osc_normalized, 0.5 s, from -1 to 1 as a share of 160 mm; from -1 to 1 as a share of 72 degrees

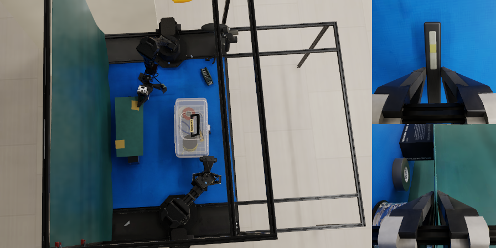R 179 -130 87, 33 95 0, 2 0 100, 2. L -161 290 45, 1 -11 -99, -99 11 -2, 19. Camera -38 548 2556, -1 -22 -98, -100 6 0

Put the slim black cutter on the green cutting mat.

[0.001, -0.003, -0.003, 0.001, 0.000, -0.002, 0.22, 0.330, -0.006, 0.230, -0.006, 0.004, 0.055, 1.00]
